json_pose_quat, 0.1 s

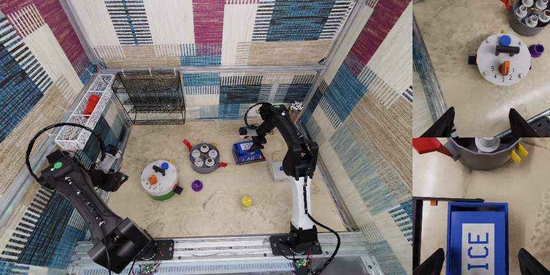R 457 -170 118, -3 50 -87, 99 14 5, 85. L 217 396 262, 52 -24 -82, -42 -91 0, 65. Camera -113 60 882, 63 -1 -78, -3 -100 -1
{"right": {"position": [0.457, -0.170, 0.118], "rotation": [0.178, -0.627, -0.735, -0.187], "gripper": 0.085}, "left": {"position": [0.217, 0.396, 0.262], "rotation": [0.065, 0.932, -0.208, 0.291], "gripper": 0.065}}

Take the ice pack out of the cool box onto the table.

{"right": {"position": [0.454, -0.170, 0.102], "rotation": [0.195, -0.633, -0.731, -0.168], "gripper": 0.083}, "left": {"position": [0.217, 0.396, 0.261], "gripper": 0.066}}
